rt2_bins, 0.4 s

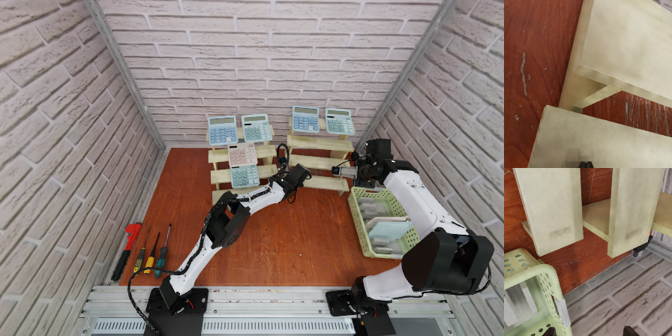R 405 -371 193, 52 -22 -82, 82 -12 56, 39. L 470 -126 79, 73 -23 -64, 7 -91 40, 0. Camera -48 60 799, 63 0 -78, 0 -100 1

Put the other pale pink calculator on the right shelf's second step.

0 69 127 114 69 188 105 159 128 128 128 128 128 128 255
